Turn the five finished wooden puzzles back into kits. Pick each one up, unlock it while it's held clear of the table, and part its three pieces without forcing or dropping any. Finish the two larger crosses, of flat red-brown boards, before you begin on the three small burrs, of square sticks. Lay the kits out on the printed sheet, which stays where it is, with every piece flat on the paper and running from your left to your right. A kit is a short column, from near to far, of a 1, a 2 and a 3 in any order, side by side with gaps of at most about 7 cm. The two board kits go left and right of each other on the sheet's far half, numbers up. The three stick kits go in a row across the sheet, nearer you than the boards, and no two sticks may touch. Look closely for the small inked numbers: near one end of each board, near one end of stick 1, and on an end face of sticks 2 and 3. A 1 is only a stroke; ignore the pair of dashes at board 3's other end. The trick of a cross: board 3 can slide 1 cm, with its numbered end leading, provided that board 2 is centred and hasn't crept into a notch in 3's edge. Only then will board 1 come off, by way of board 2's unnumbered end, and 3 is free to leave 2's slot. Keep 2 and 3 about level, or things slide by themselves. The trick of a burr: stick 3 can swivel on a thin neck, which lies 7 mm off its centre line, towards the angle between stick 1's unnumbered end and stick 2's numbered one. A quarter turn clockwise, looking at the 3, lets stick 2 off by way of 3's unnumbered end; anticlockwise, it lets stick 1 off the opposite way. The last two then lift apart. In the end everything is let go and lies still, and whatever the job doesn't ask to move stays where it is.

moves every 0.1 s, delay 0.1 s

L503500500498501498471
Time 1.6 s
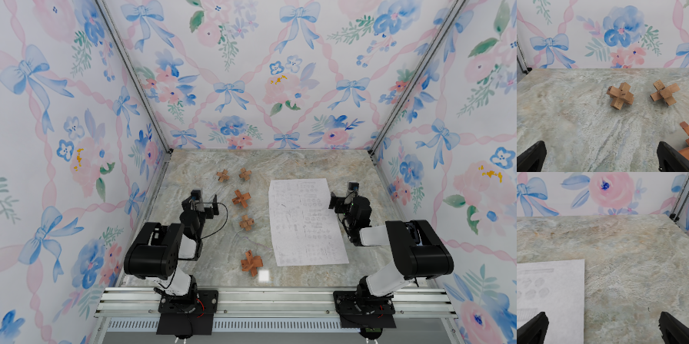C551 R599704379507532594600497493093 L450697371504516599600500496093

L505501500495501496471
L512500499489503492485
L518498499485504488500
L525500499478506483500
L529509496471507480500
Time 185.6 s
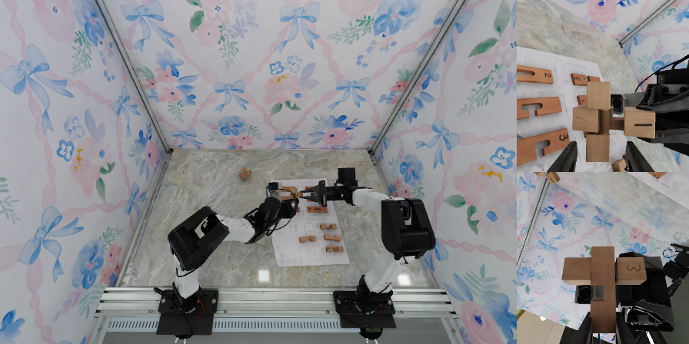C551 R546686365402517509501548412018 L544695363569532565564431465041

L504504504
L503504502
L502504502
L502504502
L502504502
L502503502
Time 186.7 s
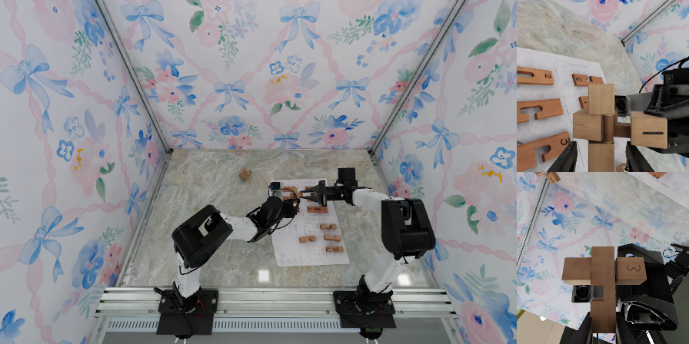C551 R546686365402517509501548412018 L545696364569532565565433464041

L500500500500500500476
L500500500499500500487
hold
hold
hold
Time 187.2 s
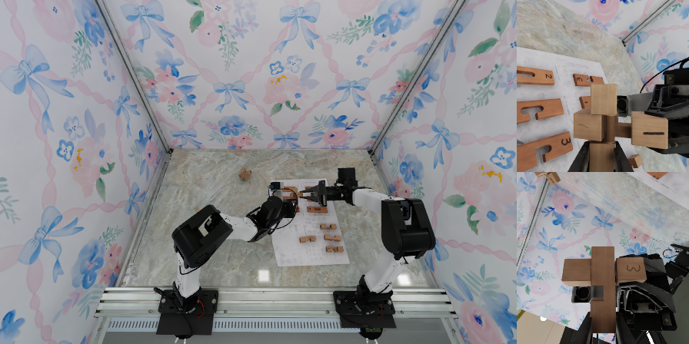C551 R546686365402517509501548412018 L545696364568533565566433465018

L500500500500500499490
L500499500500500499490
L500500499500500499491
L500500499500500499492
L500500500500500499492
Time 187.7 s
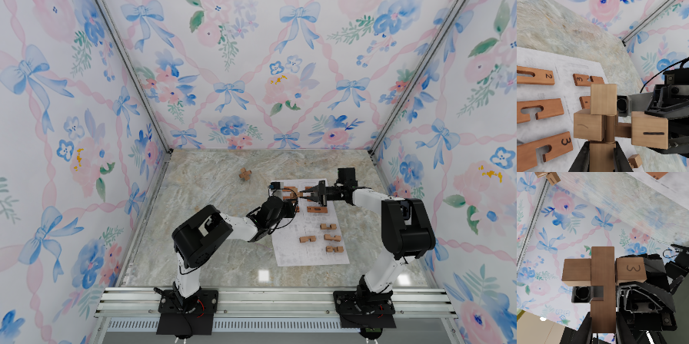C551 R546686365402517509501548412018 L545696364568533565566433465018

L497499499
L495497498
L495498498
L492497497
L489495496
L490495496
L488494496
L487493496
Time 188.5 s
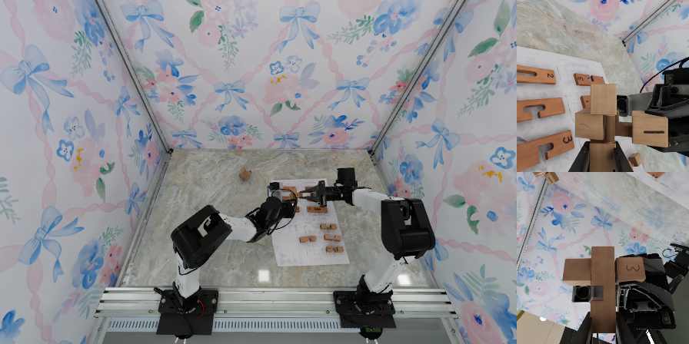C551 R546686365402517508501548412018 L544696364569533565565433465017

L488494497
L487493497
L488493496
L489493496
L491493496
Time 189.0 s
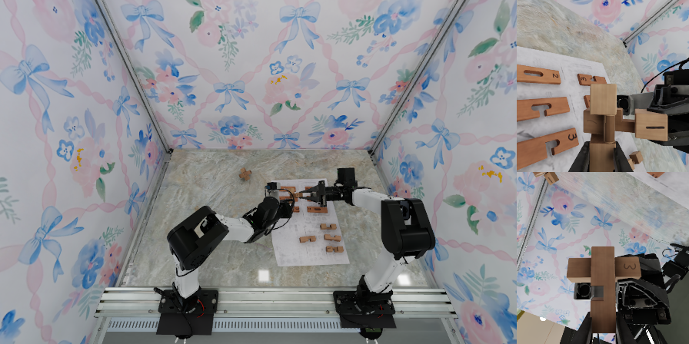C551 R546686365402517508501548412018 L541695363568533565566433465017

L493494497
L493496497
L494495498
L494495498
L495495498
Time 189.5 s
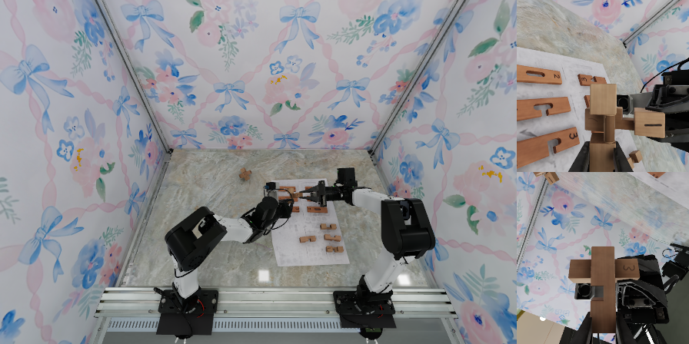C551 R546686365402517508501548412018 L540695363568533566566433465018

L497497498
hold
hold
hold
hold
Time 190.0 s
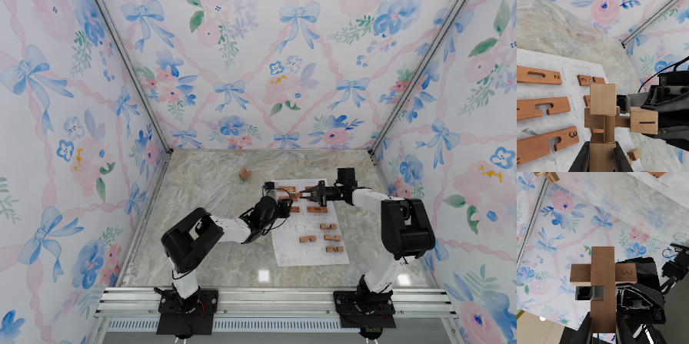C551 R546686365402517508501548412018 L539694362569532565565433465018

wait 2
L496499499
L493497497500500501490
L488495485501504507490
L485493474503508512490
L490499456506518524490
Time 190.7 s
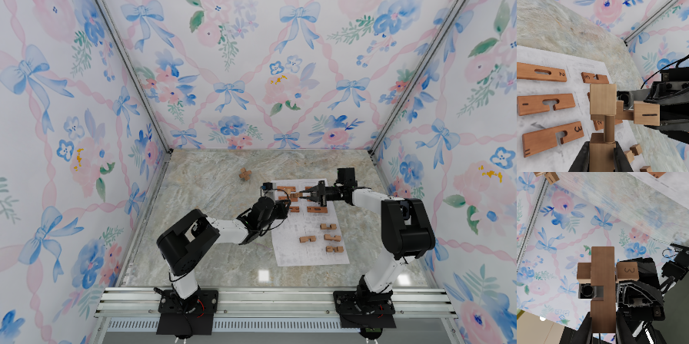C551 R546686365402517508501548412018 L536693360568535564567435464018

L497509443507526535490
L510524437508536544490
L519536434508543550490
L528540443510548550490
L533540449511551549490
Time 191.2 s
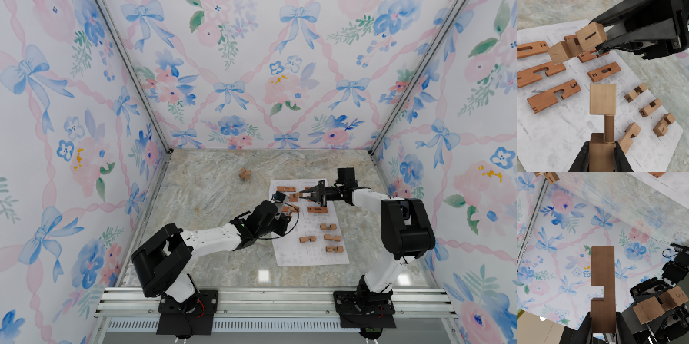C551 R546686365402517508501548412018 L537694341569556545568469434018

L534546451509555547490
L532549450508557545490
L522548453505553539490
L514546456502548533490
R501502500506500498490 L503546466498534526490
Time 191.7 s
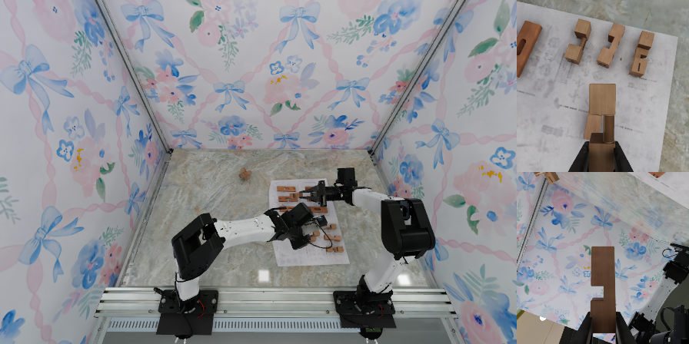C551 R546686365402517508501548412018 L552706326552584514520504402018

R501504500512500496490 L497545475496523521490
R502509500526498491490 L494540483495513516507
R503515499537498486490 L496534487495508512500
R506519498547495481490 L500523489496505507500
R508520498554493478490 L503516491497503505500
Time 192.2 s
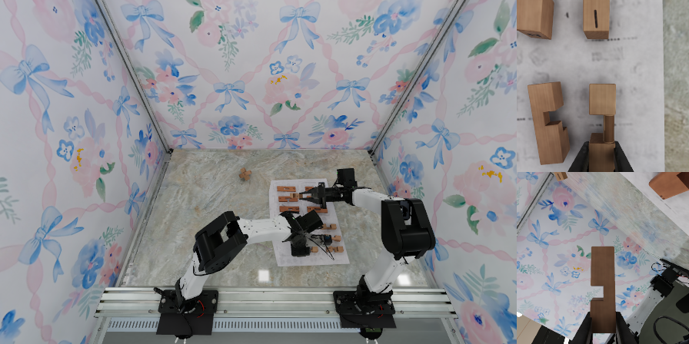C551 R546689365403521510507567427018 L551720320535594502496503400018

R509523495556488475490 L503512492497503503500
R511525493557485474490 L503511492497503503500
R512526490556481472490 L502511491497502504509
R513526488556477471490 L502511491497502504500
R514525484555473471490 L502511491497502504514
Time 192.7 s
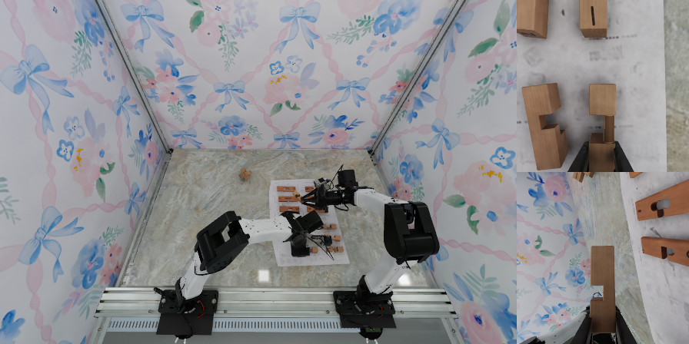C551 R550696363409538516536592486018 L551720320534594501495503400018

R515526482553470470490 L502511491497502503500
R517526479551466470490 L501510492498502503517
R518525478549462470490 L501504495498501501510
R520524476546458471490 L500497496499501500511
R521523474544455471490 L499491497500500499506
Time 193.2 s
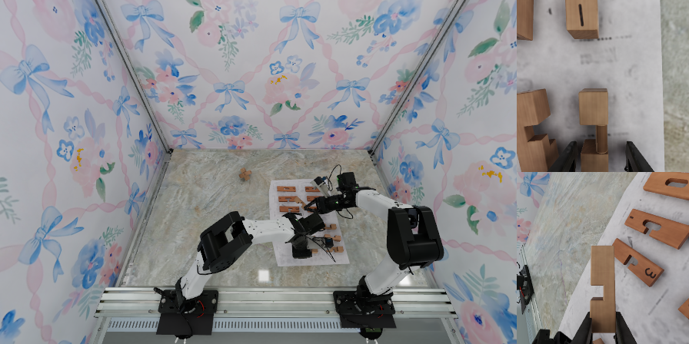C551 R554703358419557514554562557018 L552722319532595499494501400042

R523521471541452472490 L499475498502500495500
R524519470540449473490 L499459499504500492500
R523520469532451476490 L498447500505500489500
R521523470525454479490 L498441501506499487500
R516529475513466484490 L492448505505498489500
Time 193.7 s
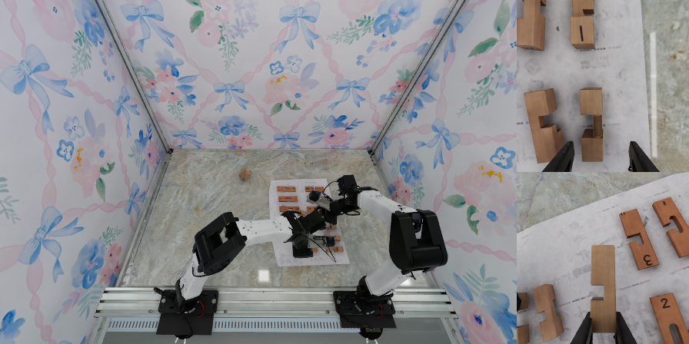C551 R561709351433574507520508598018 L552714318537593501493504400046

R512534479504476488490 L486458507503496493500
R509536483497486492507 L470465521498489497518
R507536485493492494500 L457467534495483499518
R505527488493496495500 L443467553491474499509
R504519491495498496500 L436467561488469499500
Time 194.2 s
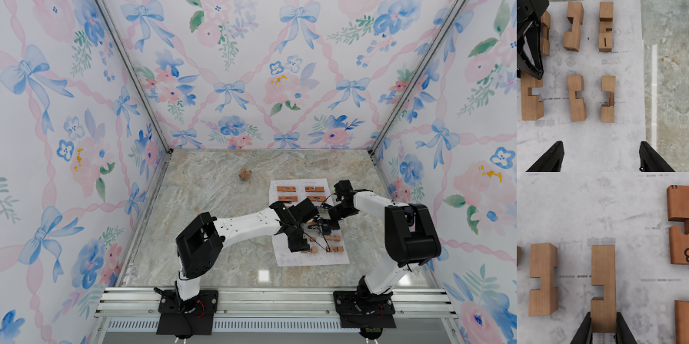C551 R564719347440580497495500600018 L546701324542591504502503400063

R504513492496499497500 L436472563486466498500
R503511492495499497500 L439474563486465496500
R503510491495499497509 L443480563485465494500
R503509491494499497500 L445486564485464493500
R503508491495500497514 L448497566484464492500
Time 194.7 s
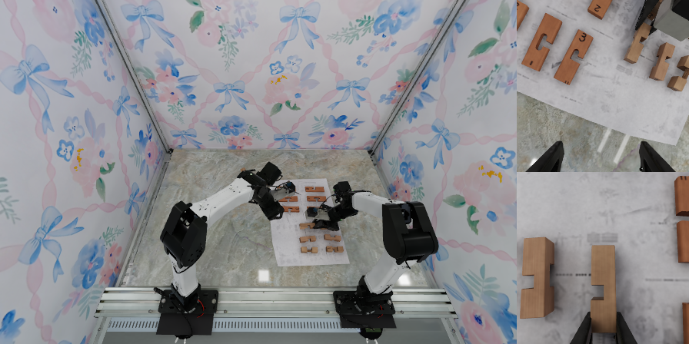C551 R564721347441580497494499600018 L522693352541591507545487412063

R503508491495500497500 L449506566483463492500
R503507492495500497518 L451510567483463490500
R503506492495500498510 L452508569485462488500
R502497494498500499505 L453506571487462486500
R501487496501500500500 L453505571488462485500
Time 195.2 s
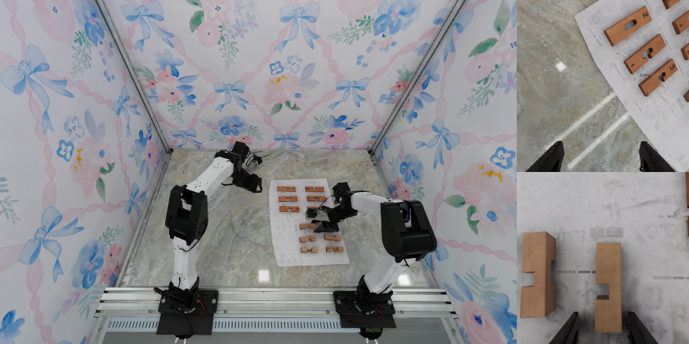C551 R565723346442581495494502600040 L501697382546588510578466447063

R501472497504500500500 L452504571489462484500
R501458498507500500500 L452503570490462483500
R502452501510500501500 L461504559492467485500
R502453503510500501500 L470505549494473487500
R503464503507500501500 L486504532496482490500
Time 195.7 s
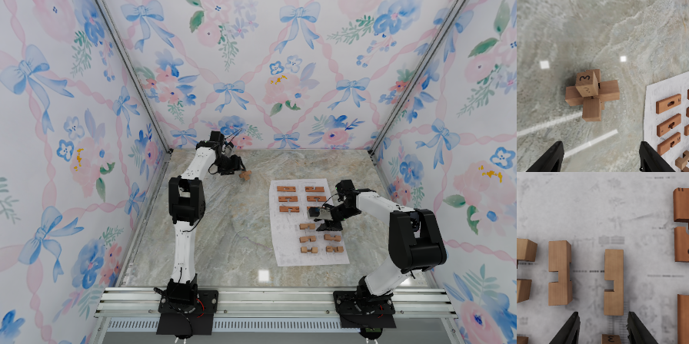C551 R565714344443582498494498600040 L483702410553582522585448490063

R503474502505500501500 L495502522499489493500
R502482502504500501500 L499498512501493496500
R501486504504500501500 L498495509502495497500
R501487506505500501500 L497494509503497498500
R501487507505500501500 L496494507503497499500
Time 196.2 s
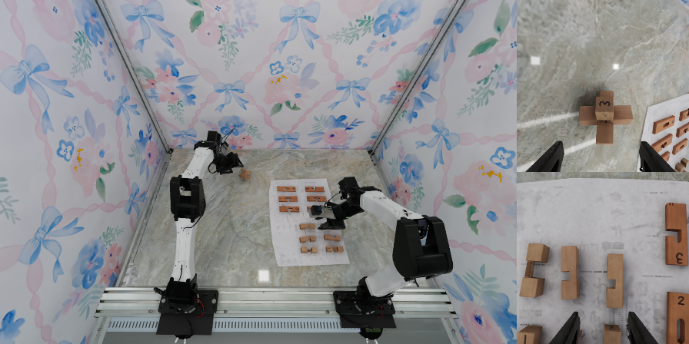C551 R565709343443582499493497600040 L482705415555580525582443502063

R501487508505501501500 L497495506502498499500
R501487508505501501500 L496495506502497499500
R501488507505501501500 L497496505
R501492504503501501500 L498496504
R500497502 L498497502
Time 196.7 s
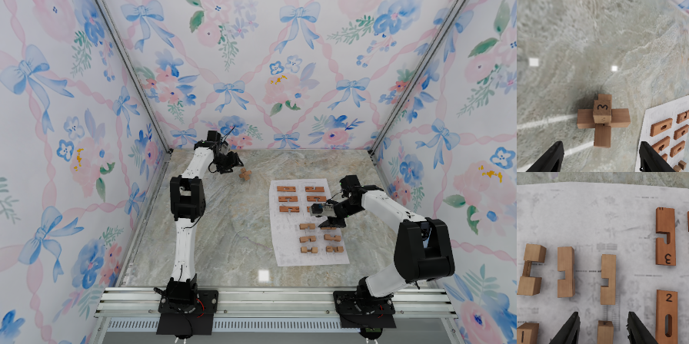C551 R566706345442582502493493599040 L482704416555579526582442503063

L498497501
L498498500
L498498500
L498498500
L498498500
L499498500
L499498500
L499498500
L499498500
L499498500
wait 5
L500498500
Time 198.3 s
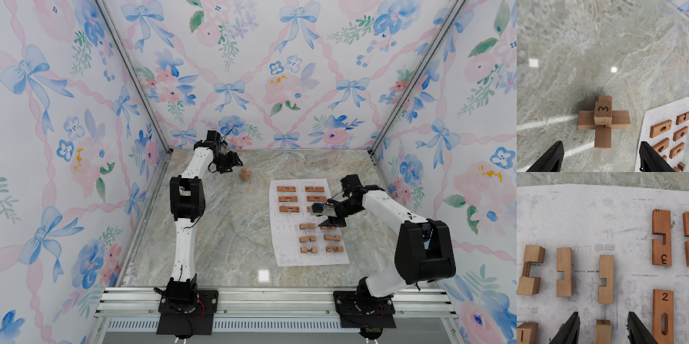C551 R566705345442581503493492599040 L482704417555579527581442503063

L502501501
L504504503500500499500
L507509505499499499500
L511515508498499498500
L514523509498499498500
L516532508496500499500
L518537505496500499500
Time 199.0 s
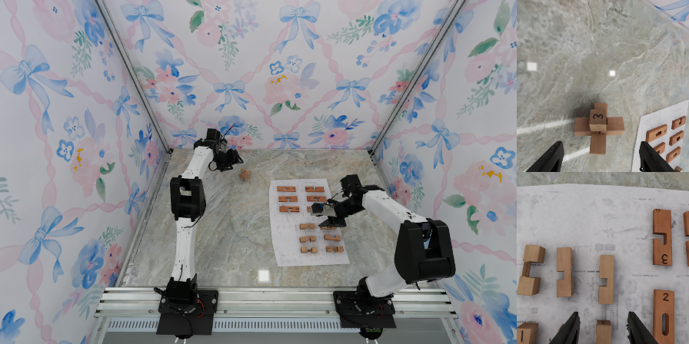C551 R566705345442581503493492599040 L482703419556578530581441504063

L520535505497501499500
L518528504
L515526504
L511523503
L508519502
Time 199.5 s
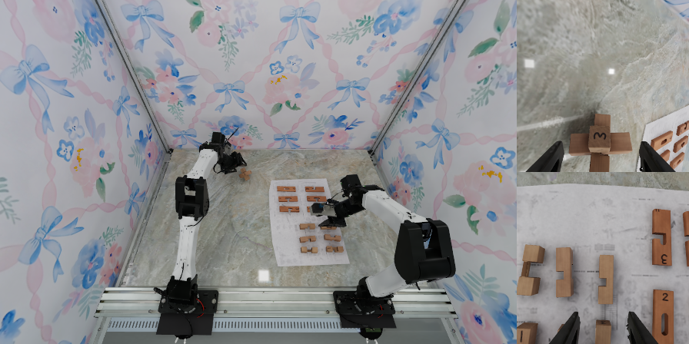C551 R566705345442581503493492599040 L486709421556578528580440505063

L508516501
L508516501
L508516501
L508516500
L507515500
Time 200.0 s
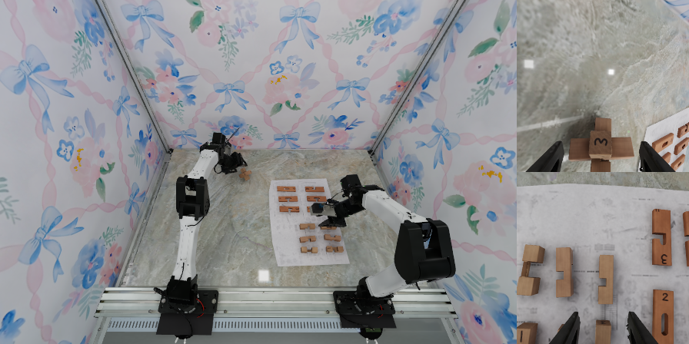C551 R566705345442581503493492599040 L487711421557578528580440505063

L504511500
L500505500
hold
L498498501
L498498500
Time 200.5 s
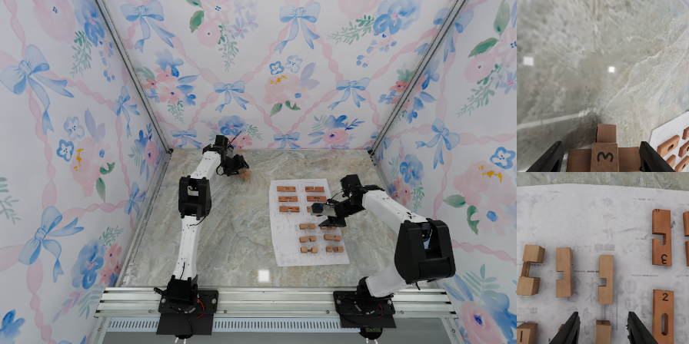C551 R566705345442581503493492599040 L489714421557578526580440505063

L498499500
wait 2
R496496505496504503500 L499499499500500501460
R492491510491508506500 L500499499500500501460
R482481521478518512500 L499499500500500501464
R474474527467526516500 L499499499500500501484
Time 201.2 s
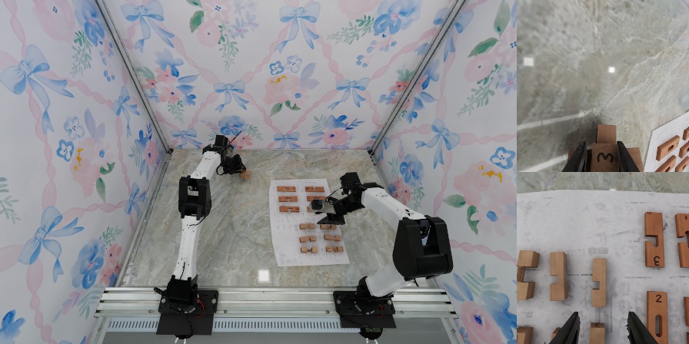C551 R564704349439579503498495600040 L488714421557578527580440505021

R468468532456532519500 L499496500500500500491
R464465530448535521500 L500493499501500500491
R463463528441535521500 L500486499501500500491
R461462526437533521500 L500478499502500500490
R460462525435530519500 L500467499504500500490
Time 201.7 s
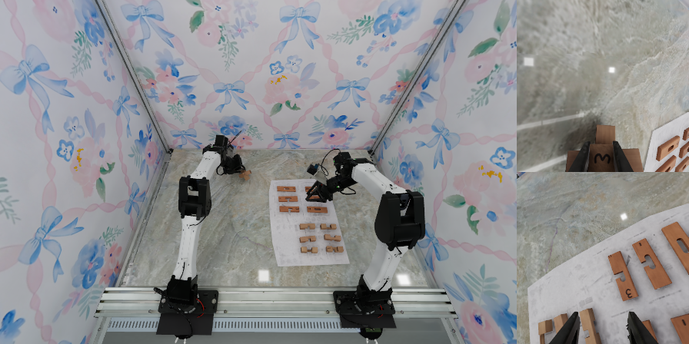C551 R554692368422562496530543585040 L488714421556578526580440505018

R460462523433527518500 L500457500506500500490
R463470515441521515500 L503448498509502500490
R465477508449516512500 L506442496513503500490
R473488498463510507500 L512445489517507501490
R478493495476506504500 L519453481520511503490
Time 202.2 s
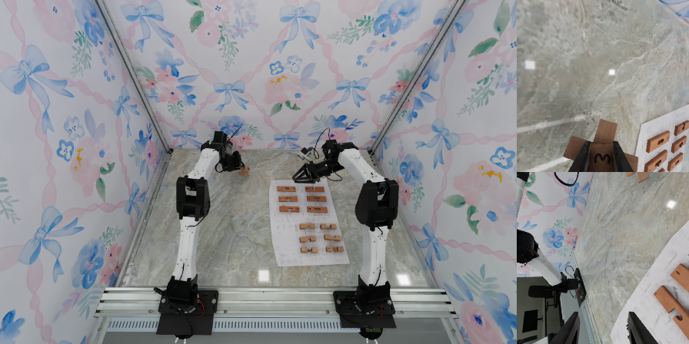C551 R540681380409539489534589532040 L488706420556578530581441503018

R487497495486503502500 L526464475524515504490
R493500497492502502500 L529470474528517504490
R496501497496501501500 L530471474532518504490
R497502497 L529467477535518502490
R497501496 L530463479538518501490
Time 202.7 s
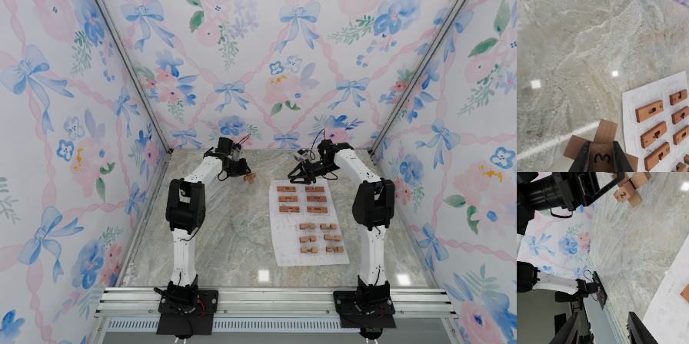C551 R536680379407535487533593516040 L497700404558574534581447477018

R497500496 L531461480539519500490
R498499496 L531460479539519498490
R498496497 L532460479538519497490
R498495498 L532461476537519495490
R499496499 L534460474537520494490
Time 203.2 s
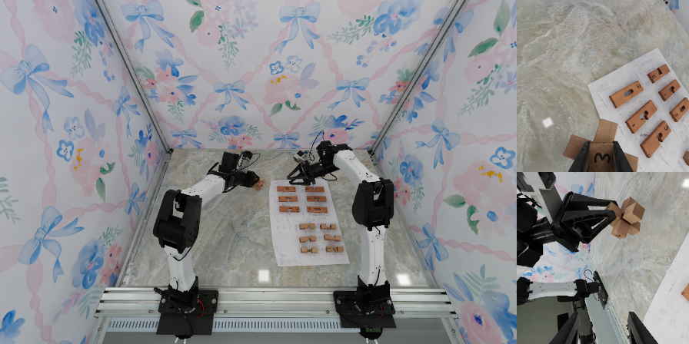C551 R536681379407535486533593514040 L507695391566561544573461444018

R500496499 L534460471537520492490
R500496499 L535458469537520491490
R501496499 L534458468536520489490
R501496499 L534456467536520488490
R500497500 L530458470534519488490
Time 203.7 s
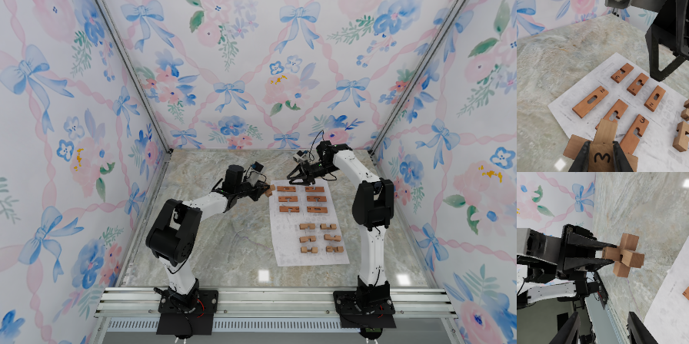C551 R536680379407535486533593515040 L518691378579541545556479420018

L526459471531517488490
L519462478526513489490
L514466481521510491490
L509470487516507493490
L505475491513505495490
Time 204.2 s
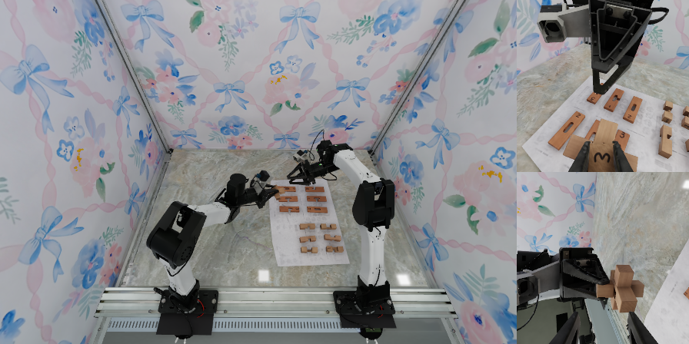C551 R536680378407534486532593515040 L525686370589524540542494409018

L503479493510504496490
L503482493508504497490
L502484493507504497490
L502485493507504497490
L501487494506503497490
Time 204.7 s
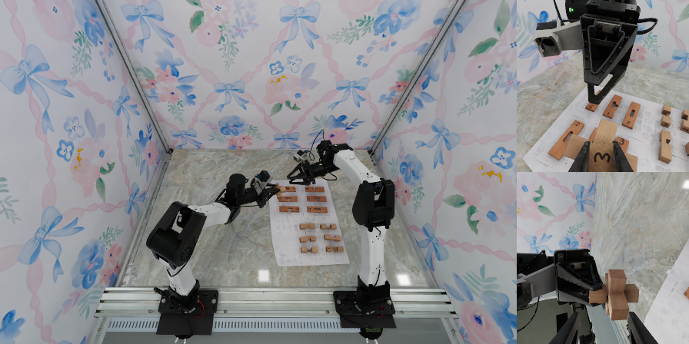C551 R536680378407534486532593515040 L526683369590519539540499408018

L501492496504502498490
L501496498
hold
hold
hold
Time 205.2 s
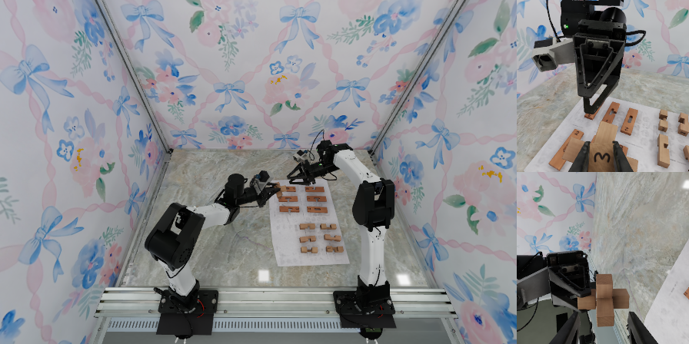C551 R536680379407534487532593515040 L526680368591515537538502407018

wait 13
R497503500498500502529
R493505500498499503529
R486508499497499505516
R480512499497499506500
R476516498497499505500
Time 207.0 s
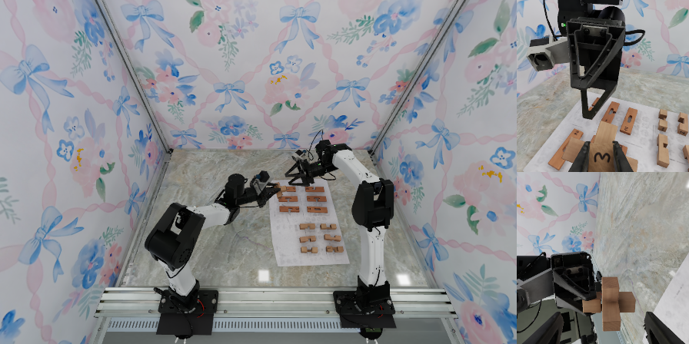C551 R533679378406532486530594515069 L526680368592515537537502407018

R476514498498500504500
R481507500500500503500
R487502501502501502500
R494495503504501502500
R498495502503501502500
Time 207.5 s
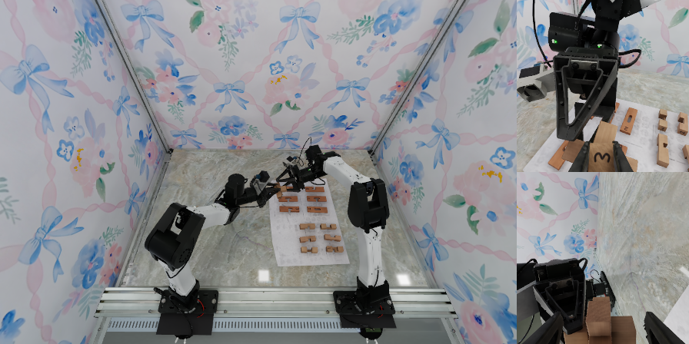C551 R525685376406529483528596509069 L526680368591515537537502407018

R500495502503501502500
R500495501503501502500
R501495499503500502500
R501495499
R501495500
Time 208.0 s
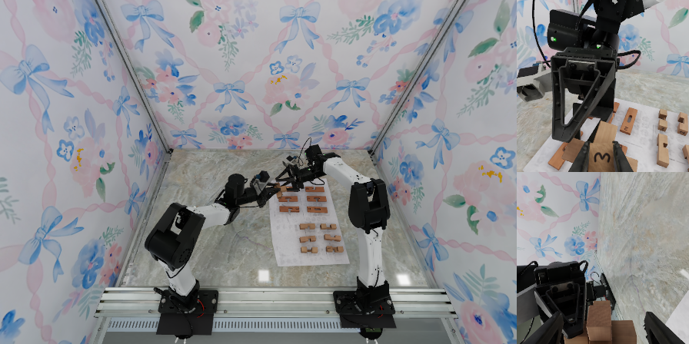C551 R525685377406528484527596510069 L526680368591515537537502407018

R501498500
hold
hold
hold
hold
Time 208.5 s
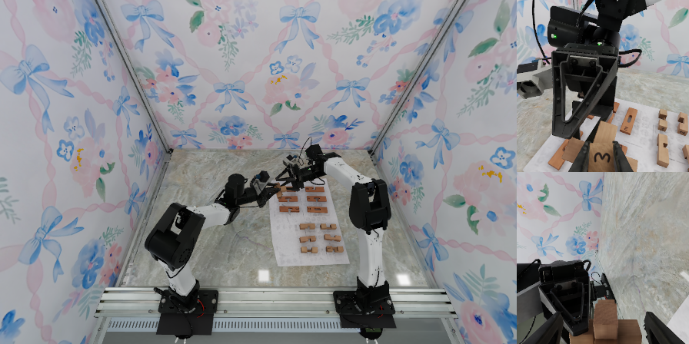C551 R525684377405528484526596512069 L526680368591515537537502407018

hold
R500500500500500499460
R500500500499500499460
R500500500499501499465
R500500500500501499486
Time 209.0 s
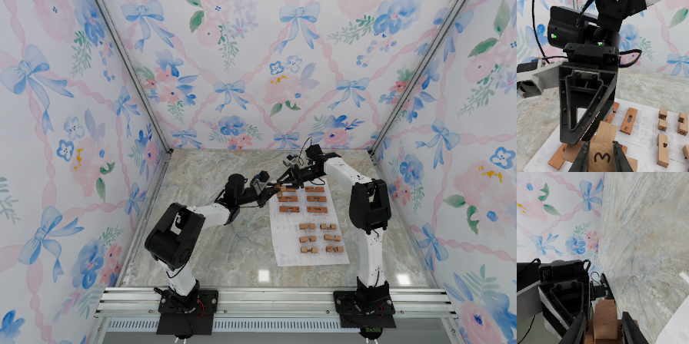C551 R525684377405528484526596512027 L526680368591515537537502407018

R500500500499501500493
hold
hold
hold
R500500500500500499490
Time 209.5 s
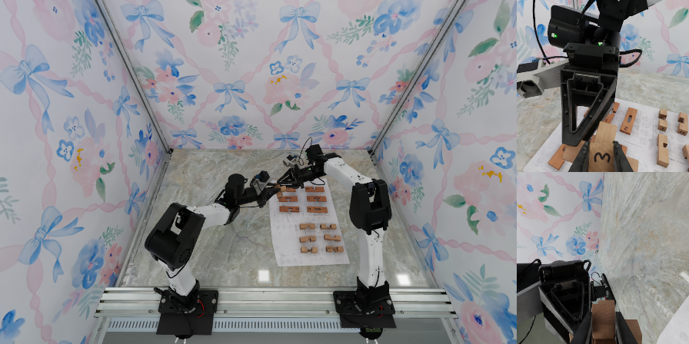C551 R525684377405528484526596512019 L526680368591515537537502407018

R500500500500500499490
R500500500500500500491
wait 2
L500500500498493499490
L500500500496487499490
L499500499494477497490
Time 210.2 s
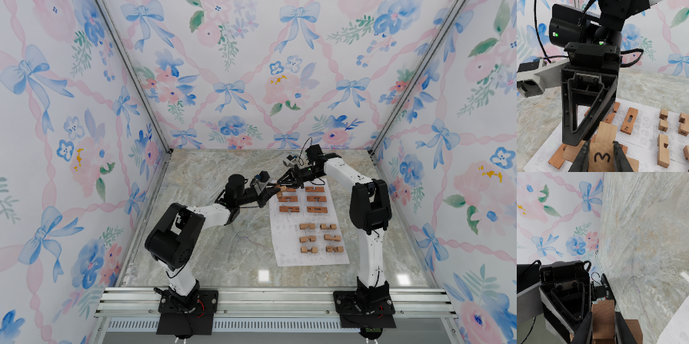C551 R525684377405528484526596511018 L526680368590516540540501408018

R500499500501501500490 L497500501491470495490
L496500502489463494490
R500499502502502501490 L496499503487458493490
R500497503503502501490 L495499504487454492490
R498499502502502501490 L494500502486453491490
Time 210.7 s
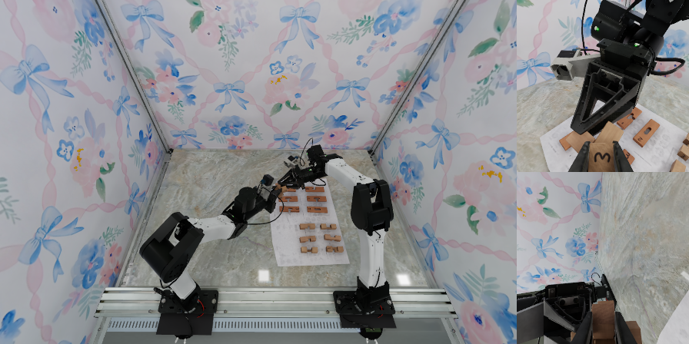C551 R526684376405528486527596510018 L527680367568518571573492432018

R498499502 L494501502487455492490
R498499503503501501490 L494501502487458492490
R499501503 L496502502489465493490
R500504501 L497505501490471494490
R500506499 L498506499493481496490
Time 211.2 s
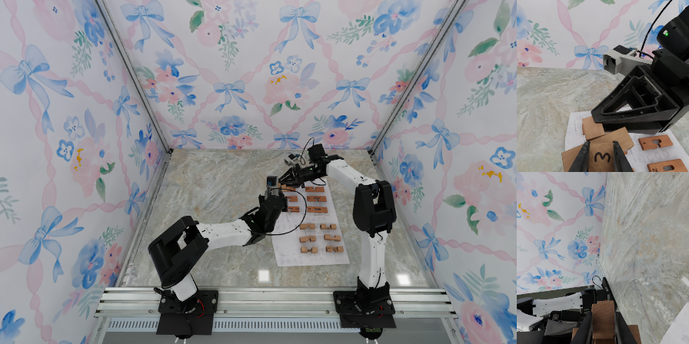C551 R525682377404527488525596512018 L527678368526526593596480479018

R501505498 L499505499496489497490
R501504499 L501505499498495498490
R502502500 L502503500
R502502500 L503502501499498500521
R502502500 L503502501499499501521
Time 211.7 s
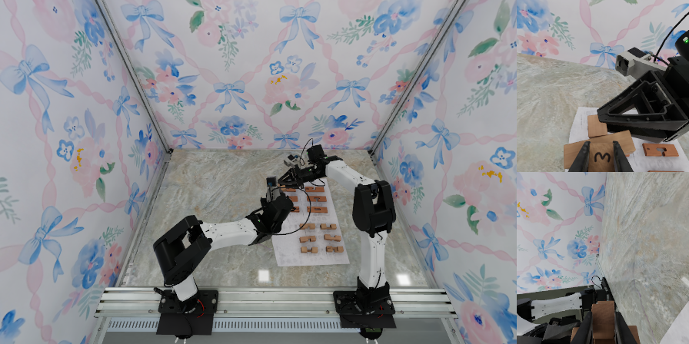C551 R525683377404527488525596513018 L526679368516529594597476491020

R502501500 L503502501499499501516
L499503502
R501500498 L498504502
R500500498 L498502501
R500500498 L498499498
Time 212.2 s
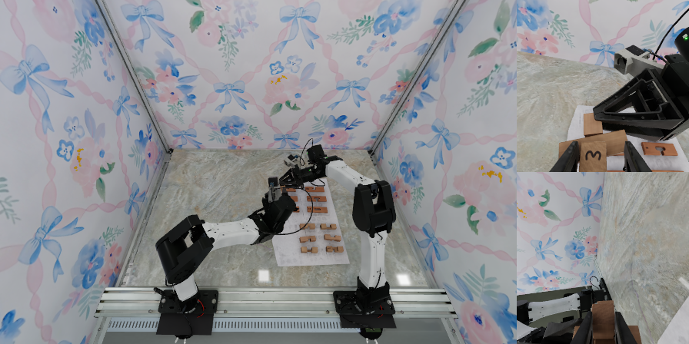C551 R525684377405528488526596513018 L527680367515530594597476492038

L498497494
L497495487
L496492479
L490493473501503501500
L482495469501506503500
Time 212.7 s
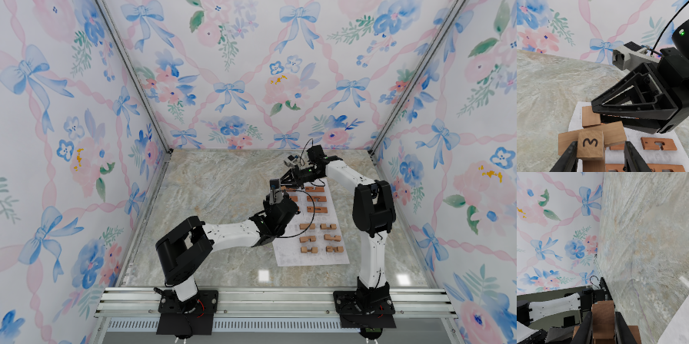C551 R525684377405528488527596512018 L528680364515530594597477491038

R501500496502500499490 L474510471503517512500
R503502494505499498490 L472522474505528520500
R507505486512497496490 L482529481511541527500
R510506482519495493490 L495526490517551529500
R514509474526491490490 L513514495524558527500
